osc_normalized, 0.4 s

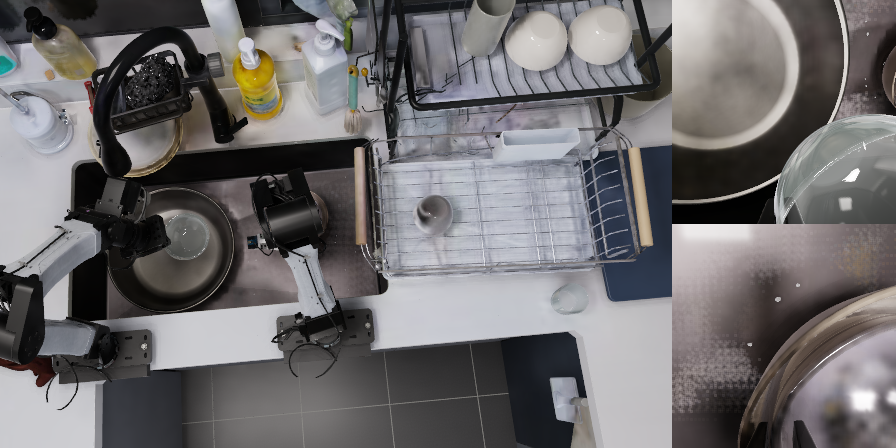R 232 -185 61, 18 0 -98, 98 0 18, 15. L 219 100 203, 5 -31 -95, 16 -94 31, 6. Camera -105 -261 1447, 26 -1 -97, -9 -100 -2

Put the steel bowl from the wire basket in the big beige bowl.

[-0.023, -0.001, 0.332, 0.015, 0.000, -0.029, 0.65, 0.000, 0.000, 0.000, 0.000, 0.000, 0.000, 1.00]
